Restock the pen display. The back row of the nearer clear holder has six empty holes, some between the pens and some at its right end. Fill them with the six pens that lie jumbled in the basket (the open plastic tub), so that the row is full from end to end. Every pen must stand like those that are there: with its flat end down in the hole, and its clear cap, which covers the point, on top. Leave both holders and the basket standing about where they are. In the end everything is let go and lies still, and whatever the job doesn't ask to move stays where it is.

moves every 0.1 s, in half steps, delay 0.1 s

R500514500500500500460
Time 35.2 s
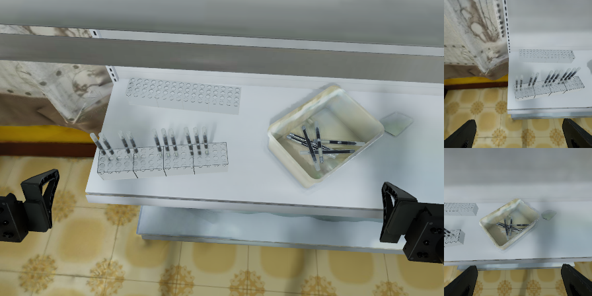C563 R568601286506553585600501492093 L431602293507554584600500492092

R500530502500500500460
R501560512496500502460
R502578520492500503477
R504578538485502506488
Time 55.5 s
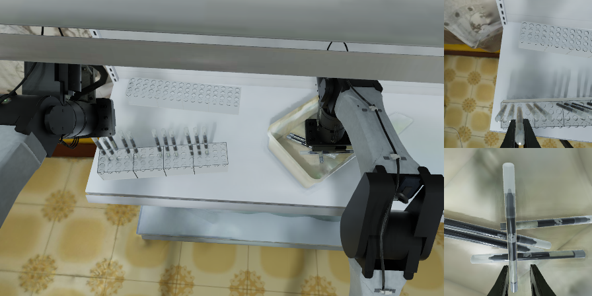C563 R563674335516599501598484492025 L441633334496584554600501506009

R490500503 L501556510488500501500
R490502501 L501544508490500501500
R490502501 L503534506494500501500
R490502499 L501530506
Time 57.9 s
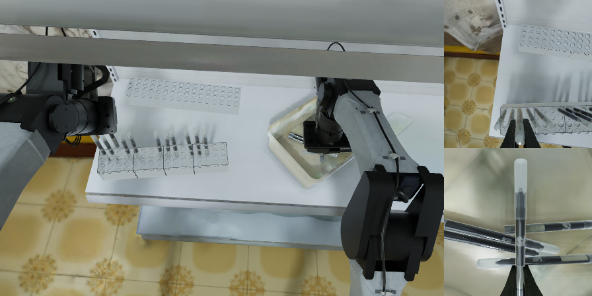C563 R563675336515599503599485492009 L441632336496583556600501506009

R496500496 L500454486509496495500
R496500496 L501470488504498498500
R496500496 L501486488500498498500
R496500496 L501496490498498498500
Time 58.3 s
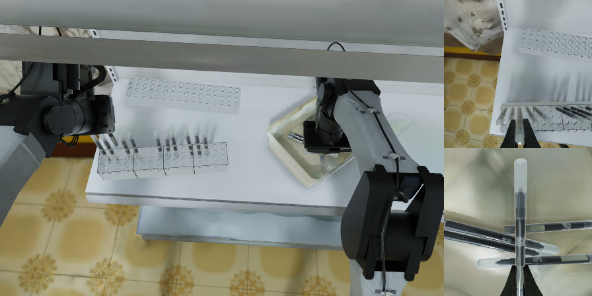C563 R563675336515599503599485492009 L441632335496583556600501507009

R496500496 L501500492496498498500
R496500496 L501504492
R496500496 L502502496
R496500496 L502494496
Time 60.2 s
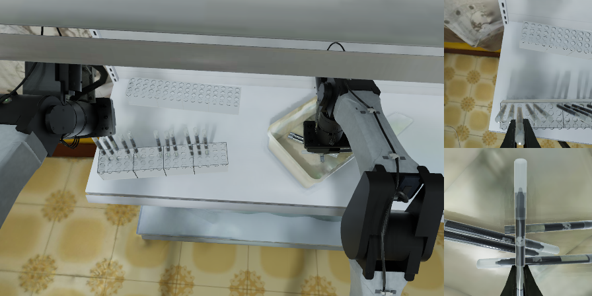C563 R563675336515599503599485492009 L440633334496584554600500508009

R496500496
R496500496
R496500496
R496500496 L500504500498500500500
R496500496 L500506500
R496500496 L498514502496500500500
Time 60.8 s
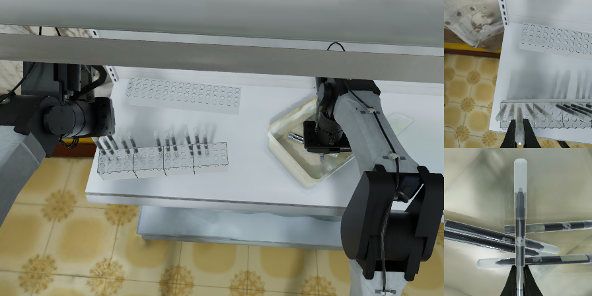C563 R563675336515599503599485492009 L440632334496584554600500508009

R496500496 L498522504494500501500
R496500496 L501534508492500499500
R496500496 L501544510488500499500
R496500496 L501554512486500500500
R496500496 L502560516486500500500
R496500496 L500546514490500499500
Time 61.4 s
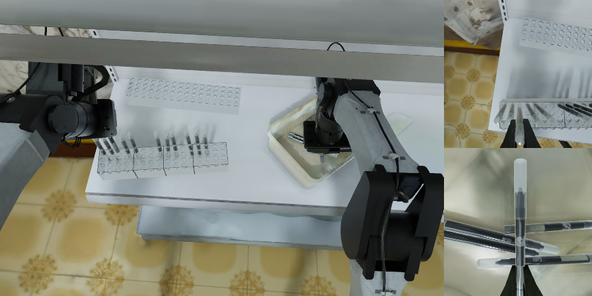C563 R563675336515599503599485492009 L440636334495586551600501508009

R496500496 L501532512494500501500
R496500496 L501522512
R496500496 L501522512
R496500496 L499522512
R496500496 L499522512
R496500496 L499522510
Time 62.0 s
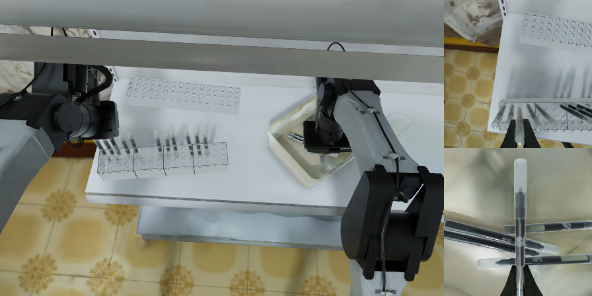C563 R563675336515599503599485492009 L440638335495586550600501508009

R496500496 L500520504
R496500496 L500506502
R496500496 L500496500
R496500496 L500494500
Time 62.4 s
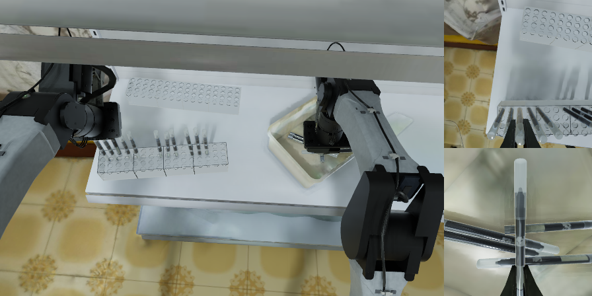C563 R563675336515599503599485492009 L440641336495587548600501508009

R496500496 L500494500
R496500496 L500494500
R496500496 L500494500
R496500496 L500494500
R496500496 L500496500
R496500496 L500496500
R496500496 L500496500
R496500496 L500496500
R496500496 L500496500
R496500496 L500496500
R496500496
R496500496
R496500496 L500496500
R496500496
R496500496
R496500496
R496500496
R496500496
R496500496
R496500496
R496500496
R496500496
R495476507504500502500 L498502500
R496452517508500501500 L498506500498500500500
R495414523512500501500 L500514500
R496378531518500500500 L500518502496500498500
R495360529522500501500 L500518502
R496358519522500501500 L500518502
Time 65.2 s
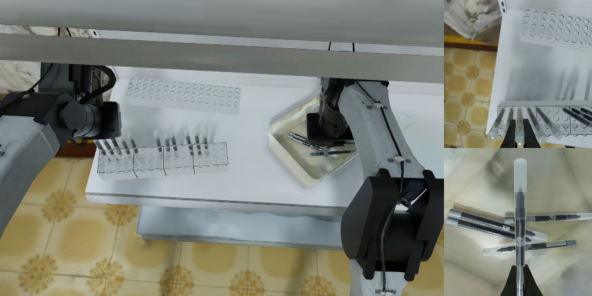C563 R563665336515599504599486492009 L440641336495587548600501508009

R491372509521496504500 L502514502496500498507
R484382504521494504500 L500510500498500498507
R466412504516478512500 L500488498504500500505
R447432508516464518500 L502464496508500499500
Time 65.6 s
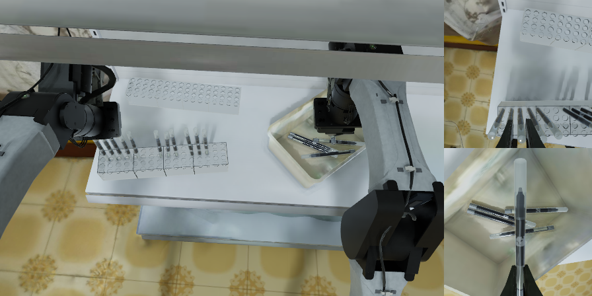C563 R562651336514599507599487493009 L440641336495587548600501508015

R419444514517444528500 L503452494512500497500
R397448512520428536500 L503448494514500496500
R376444506525414541500 L535466510510502479500
R365440502528404547500 L565484525506506461500
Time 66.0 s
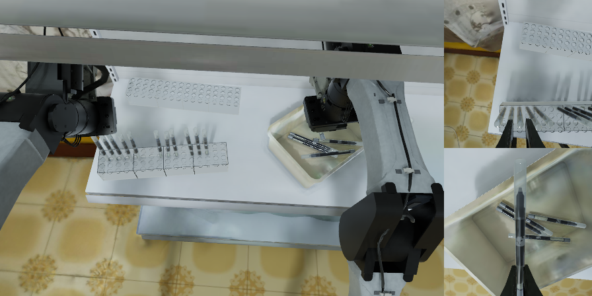C563 R551652339496599512598501521009 L441632336496583555600499509015

R359430496534398548500 L614490541498510434500
R358426494540396552500 L651496549494516414500
R361418486546400551500 L684498543482524397535
R367412481550404550500 L699496529473530390535
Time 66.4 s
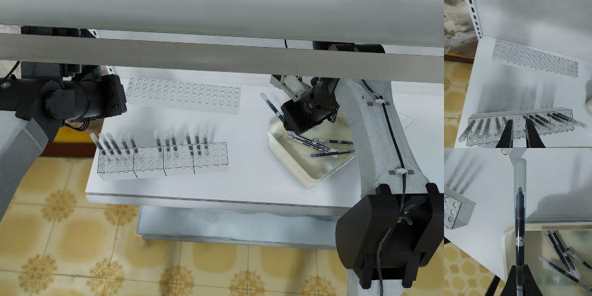C563 R532650340467593515575517564009 L457625344526576559594465504034

R383408478550414547500 L687482512465532393516
R395406476549424543500 L673472498462534398500
R419414477542440535500 L636478488462532418500
R435418479536454528500 L603488482465528438500
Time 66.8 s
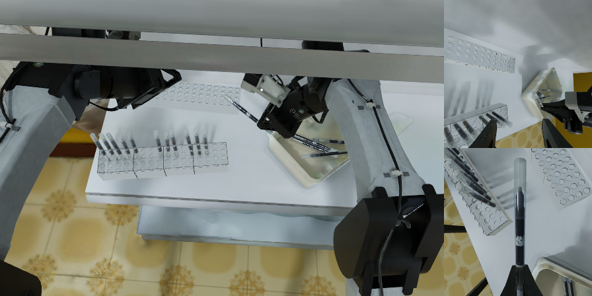C563 R518645338444582514543514589009 L481618347566559546567426499050

R456426485527470521500 L566504482473522461500
R468432488520482516500 L541514487481514476500
R477436491518488512500 L526522495486510486500
R479440490515492510500 L520528498489508491500
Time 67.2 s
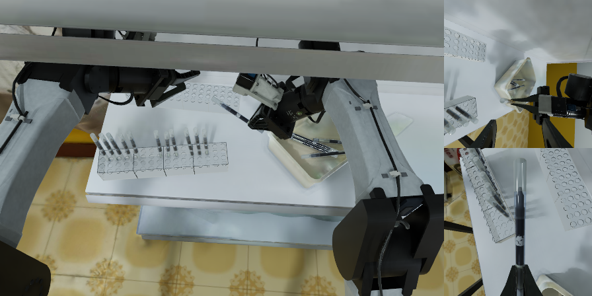C563 R514644337439578512534512593009 L487615345576552538555417502050

R481440492513494509500 L518530498489508493500
R481440490513494509500 L516532500489508495500
R485446492511496507500 L514530500491508495500
R489462495509498505500 L510518499496504496500
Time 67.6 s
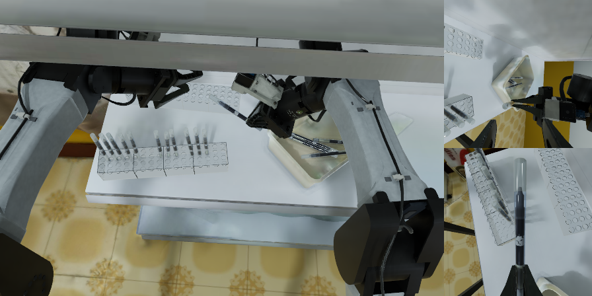C563 R513638336436576515531508595009 L489618345579551534553416504050

R496484498 L504504498
hold
R500508502 L500502496
R500508502
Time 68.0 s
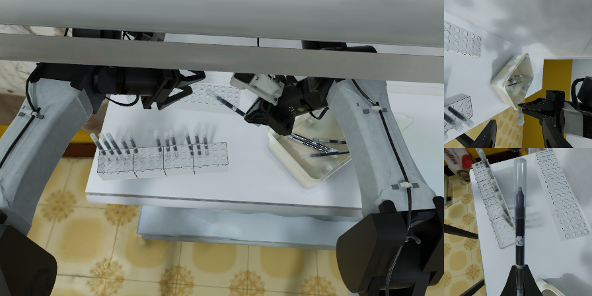C563 R512635336435574516531506595009 L490618345580550533552415503050

R500508502
R500508500 L498502498
R500508500 L498504496
R502508500 L498502498
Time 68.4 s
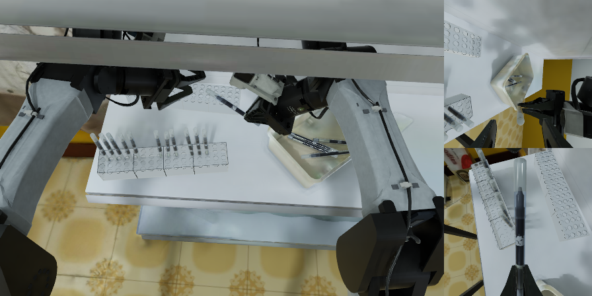C563 R512635336435574516531506595009 L490619345580550533552415503050

R502506500
R502506500 L500496498
R502504500 L498496498
hold
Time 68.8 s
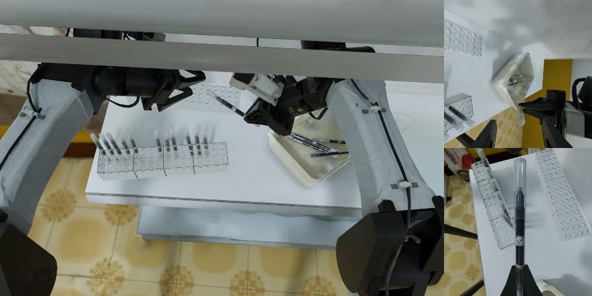C563 R512636336435574516531506595009 L490619345580551533553415504050

L500494500
L500494500
L500494500
L498494500
L498494500
L500494500
L500494500
L500494500
L500496500
hold
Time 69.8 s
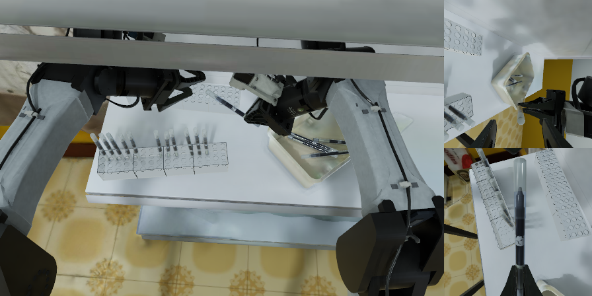C563 R512636336435574516531506595009 L490619345580551533552415504050

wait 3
L504504502
L510506501
L522514497500500500479
L533524492498500500479
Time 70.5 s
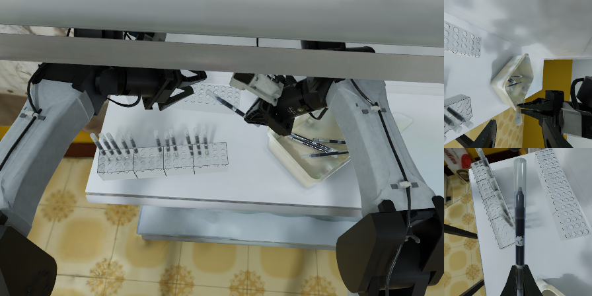C563 R512636336435575516531506595009 L491619345580550534552415502039

L535532488496498500490
L533532486
L517524490494496503500
L505514495494498503500
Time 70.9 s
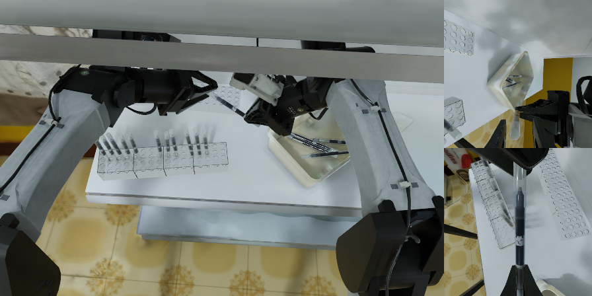C563 R512636336435575516531506595009 L498622343580550534553415502029

L496508500
L496506500
L496506500
L496506500
L496506500
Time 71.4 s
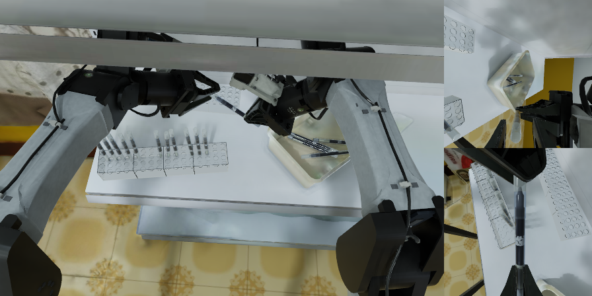C563 R512636336435575516531506595009 L498623343579551534553415503029

L496504500
L496504502
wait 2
L500502500500500500477
L500502500500500500477
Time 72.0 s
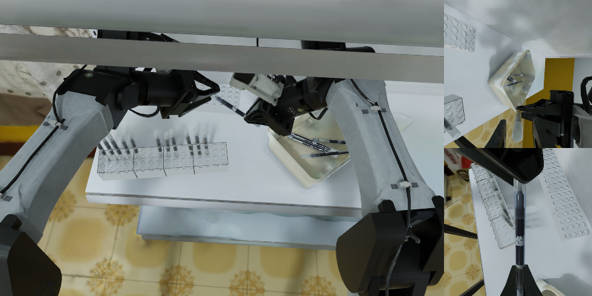C563 R512636336435575516531506595009 L498623343579551533553415503022

L500502500500500500491
hold
hold
hold
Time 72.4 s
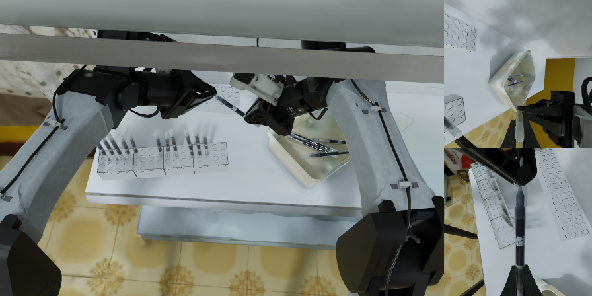C563 R512636336435574516531506595009 L497623343579551534554416504009

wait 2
R508492499500498500518
R516484498500498500518 L500502500
R524476501498504498511 L488504503507496507500
R533476506496510496500 L477508507510492517500
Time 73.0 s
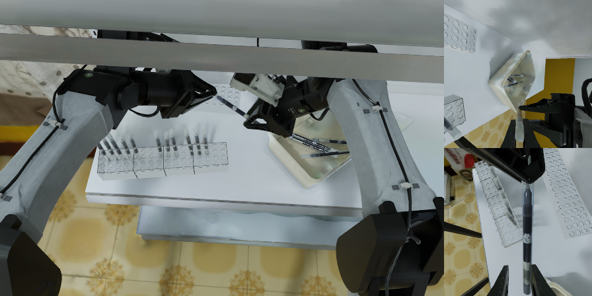C563 R513634334436575514531509595026 L497623343579551534553415503009

R537494510485524494500 L451510512520484532500
R538512516475536489500 L431504514527480545500
R540534515460554485500 L407502513533476559500
R542546517454568481500 L387502515534472568500
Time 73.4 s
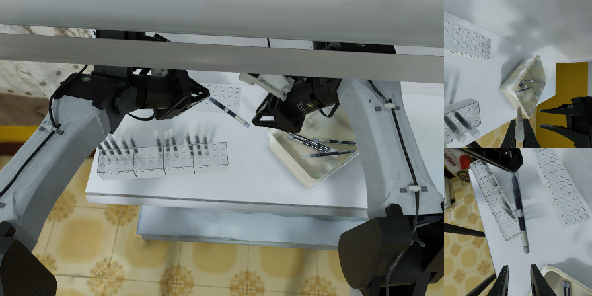C563 R517633334441580514544517588026 L491625344567559544567425498009

R552554516447586476500 L368504511533470577500
R558556515444600472500 L358504507530470583500
R564558515444614470500 L355502499526472584500
R570558516446624468500 L356496493522472584500
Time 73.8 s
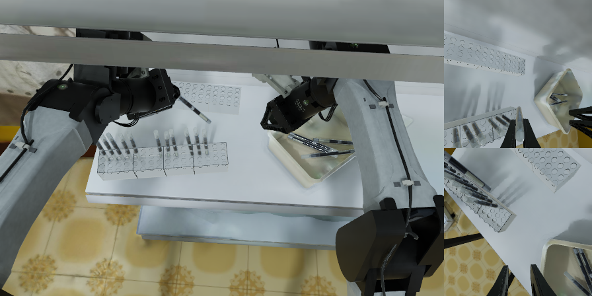C563 R525642335458590513579529554026 L474625345538569561589454498009

R576554515454634465500 L369496485513476577500
R576550515461640462500 L385498479506478570500
R578542513471646459500 L415510476496484553500
R578536511479648458500 L438520473489488542500
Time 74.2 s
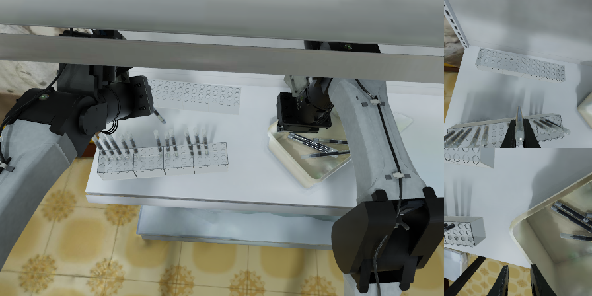C563 R535649336480597510598521496026 L461625342512573567598481503009

R580530511493646457500 L463528472483492528500
R582524513503644453500 L478530470480494520500
R578516511511636454500 L487528475482496516500
R574514509517630456500 L492524481485496512500
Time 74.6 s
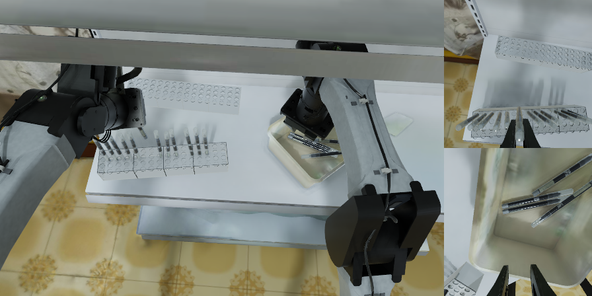C563 R546653336507599508573500432026 L455629337501580560600494507009

R568508510525616457500 L497516490491498509500
R564498511529606458500 L496514496493498509500
R557502509528588463500 L496512500495498509500
R555510510526576465500 L496510502495498509500
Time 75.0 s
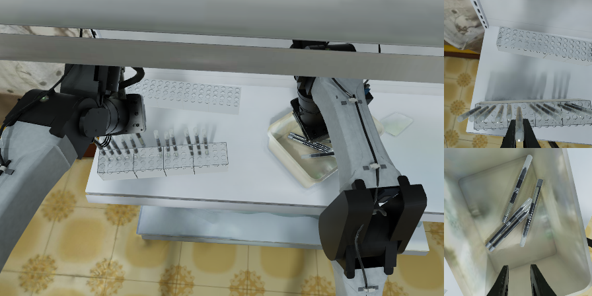C563 R556655336531595505520499402026 L455630335499583556600496507009

R551524508517556470500 L496510502495498507500
R549534506509540477500 L494508503497498506500
R541534507504524483500 L497508506497498506500
R535528504498514486500 L497506506499498506500
